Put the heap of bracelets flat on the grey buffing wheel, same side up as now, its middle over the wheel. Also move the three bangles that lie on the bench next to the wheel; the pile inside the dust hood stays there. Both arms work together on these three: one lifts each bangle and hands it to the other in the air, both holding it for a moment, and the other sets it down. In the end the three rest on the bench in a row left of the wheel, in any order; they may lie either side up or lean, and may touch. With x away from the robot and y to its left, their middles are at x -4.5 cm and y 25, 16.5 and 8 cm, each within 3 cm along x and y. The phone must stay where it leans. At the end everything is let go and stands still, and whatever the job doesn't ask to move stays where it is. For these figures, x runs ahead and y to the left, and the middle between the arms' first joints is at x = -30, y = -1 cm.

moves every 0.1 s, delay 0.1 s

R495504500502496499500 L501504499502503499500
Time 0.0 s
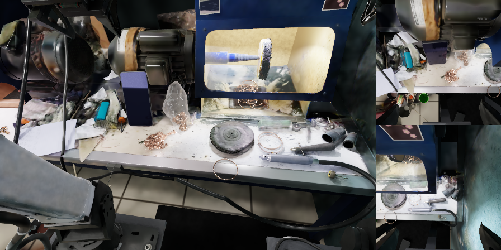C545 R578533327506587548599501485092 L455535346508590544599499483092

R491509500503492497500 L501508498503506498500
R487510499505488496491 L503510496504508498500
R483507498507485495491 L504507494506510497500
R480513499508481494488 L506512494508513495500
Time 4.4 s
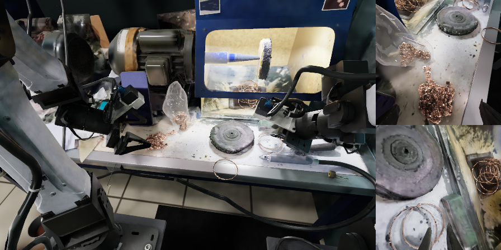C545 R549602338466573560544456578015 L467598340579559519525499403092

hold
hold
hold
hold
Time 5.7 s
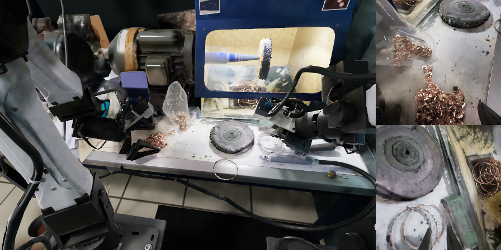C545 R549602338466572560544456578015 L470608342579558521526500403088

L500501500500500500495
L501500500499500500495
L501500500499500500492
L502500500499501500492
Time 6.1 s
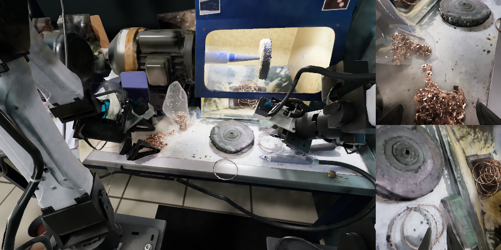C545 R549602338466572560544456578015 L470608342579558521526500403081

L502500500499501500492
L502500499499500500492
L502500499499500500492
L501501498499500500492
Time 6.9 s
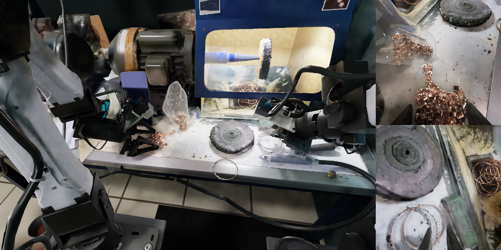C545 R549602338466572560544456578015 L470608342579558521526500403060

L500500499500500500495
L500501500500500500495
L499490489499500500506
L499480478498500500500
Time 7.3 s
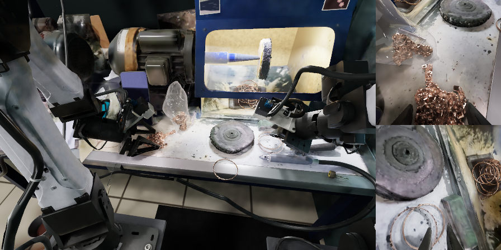C545 R549602338466572560544456578015 L471608341579558520526497403060

L511475478
L521476484505501502500
L530479483
L525486486
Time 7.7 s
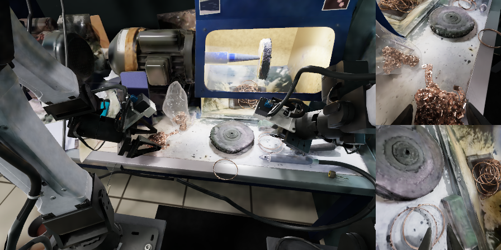C545 R549602338466572560544456578015 L476600335579558519524500403060

L526490485497494500500
L530493484497490500500
L533493480495489500500
L533494480492485499500
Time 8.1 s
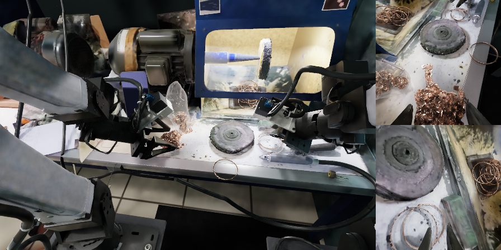C545 R549602338466572560544456578015 L487596331578558525526506404060

L533496482491482499500
L529498484490480499500
L524501490490475499500
L522503496492471500500
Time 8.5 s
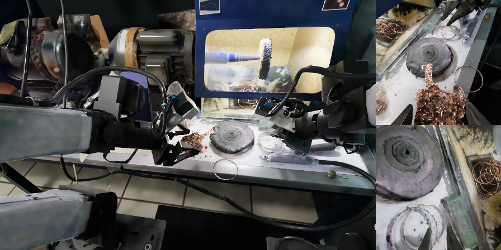C545 R549602338466572560544456578015 L501593323577556530533504406060

L513508504493467501500
L502513513494462502500
L492514520496460502500
L488512523499460502500
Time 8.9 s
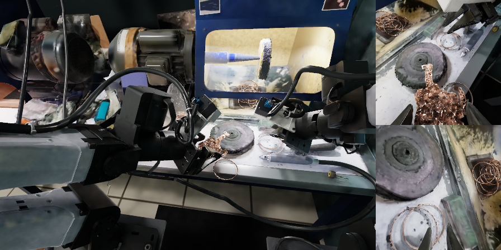C545 R549602338466572560544456578015 L509595321569558543553499415060

L491501528502461499500
L495491532505461497500
L495490531506462497500
L497488531507463496500
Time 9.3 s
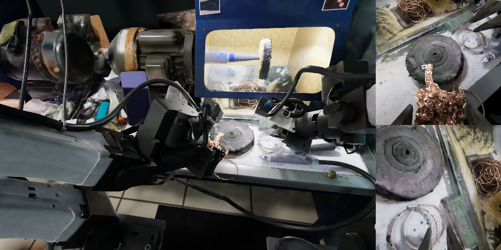C545 R549602338466572560544456578015 L509599325552561560576499435060

L505491531507468496500
L513494530507473497500
L511491524507480497500
L512490520507486496500
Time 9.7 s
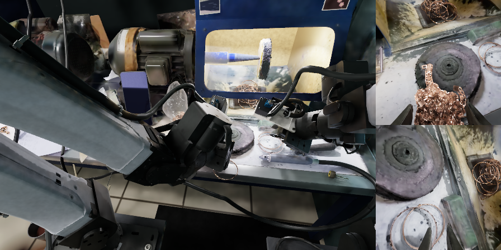C545 R549602338466572560544456578015 L514601331537561571588501453060

L513489517507490496500
L516491516506493498500
L514491514505494498500
L512490512505495498500
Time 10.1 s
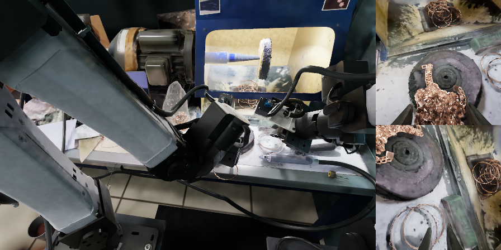C545 R549602338466572560544456578015 L518602334534559573591500458060

L511490511505496498500
L510490510505496498500
L509490510506496499500
L509490510506496499500
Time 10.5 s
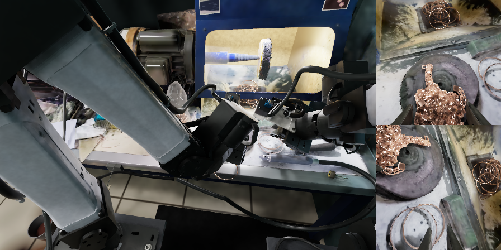C545 R549602338466572560544456578015 L521603335534560573591500458060

L509490510506496499500
L506489509505496498500
L503488508505496498500
L502488508505496498500
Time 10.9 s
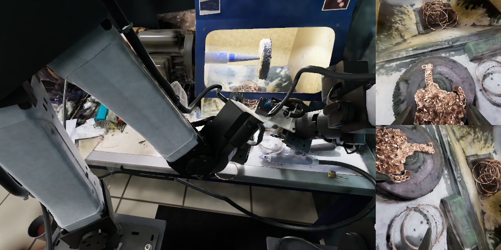C545 R549602338466572560544456578015 L523603336534560573591500458060

L502488508505496498500
L502488508505496498500
L501488507505496499500
L501490506505497499500
L500493504503498499500
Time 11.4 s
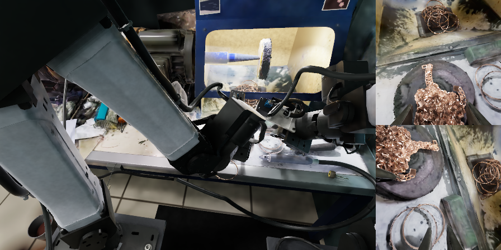C545 R549602338466572560544456578015 L523601337533557575592501460060

L499496502
L500498501
hold
hold
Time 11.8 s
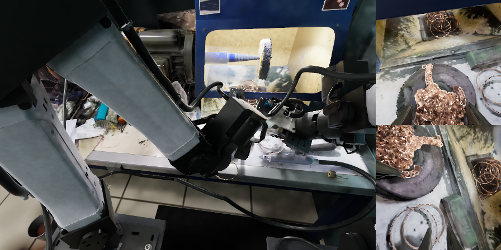C545 R549602338466572560544456578015 L523601338532556577592501461060

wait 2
R504500505499500501500 L499503501500500501508
R508500509 L497506502
R507499513 L496510503
R504495517504498501500 L493515503499500503500
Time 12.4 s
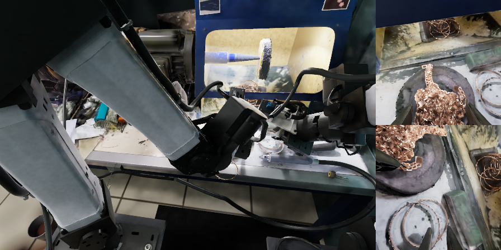C545 R552605338467575558546459579015 L524600338533554577592499461060

R500498512504498501500 L490520499497501506500
R498502506503498501500 L488520498497501506500
R497503504502498502500 L488519498497501505500
R497505502500498502500 L486520497497500505500
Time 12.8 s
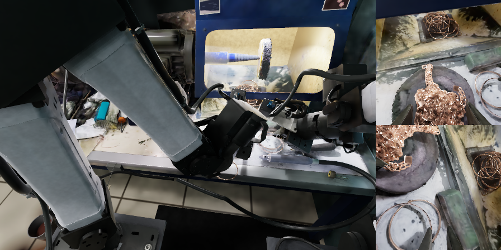C545 R552605341468573561546456577015 L525601339533554577592500461060

R497507500499498502500 L485521496497500506500
R498506501 L486520496497500506500
R497507497499498502500 L494512498498500503500
R496507493498498502500 L501505499499500500500
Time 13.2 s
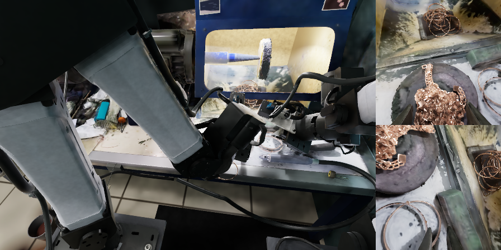C545 R553608342467573560546457578015 L524603338532555577592501461060

R496504494499498502495 L501504499499500500518
R496504494498498502495 L500504499499500500518
R496504495498498501495 L498505500499500501510
R497503496499498501495 L497506499
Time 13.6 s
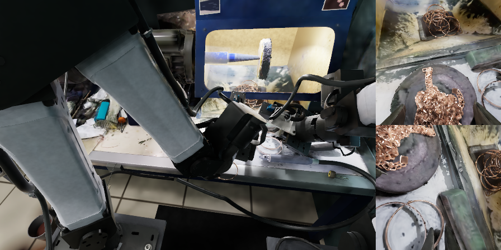C545 R552608341466573559546458578008 L524603339533555577592501461077

R497503496499498501495 L497506499
R497502496 L497506499
R497501497 L497506499
R497501498 L497506499
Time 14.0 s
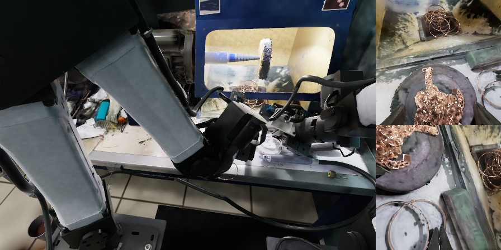C545 R552609341466573559545458579000 L524603339532555577592501461077

R498501498 L498505499
R499491505501499500500 L498500498
R501481513503500500500 L497495496
R501476515504500499500 L497491494
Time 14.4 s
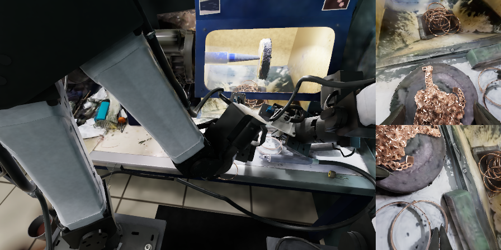C545 R551609340464574557545460580000 L524604338531556577592502461077

R501474515506500499500 L498485494
R502468516507500498500 L500480492501500497500
R502465516507500498500 L500479491
R495463508506501498500 L486487488496497494495
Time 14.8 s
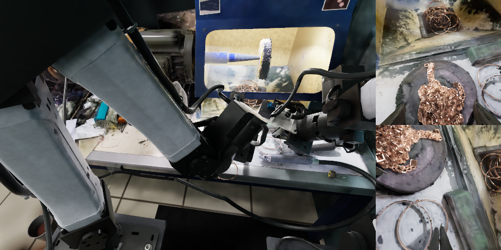C545 R551605339464575555545463581000 L523601336531557576592502460077

R489463500505502498500 L472495486490494490495
R490468500505503498500 L472500488489495490495
R483480496502505499500 L477500487487495487495
R476492490498508500500 L480497487485495485495
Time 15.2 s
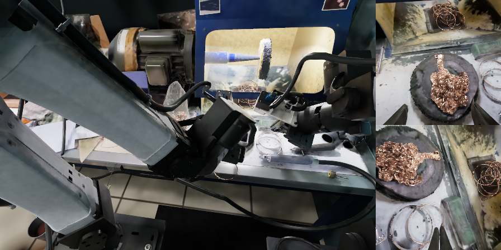C545 R547597337464574557544460580000 L516599332532561573593492465070

R479497489497508500500 L484497488488496487495
R479496491498511500500 L485495487487495484495
R475494493498512500500 L481497484484495483495
R468489499500512501500 L477496483483494481495
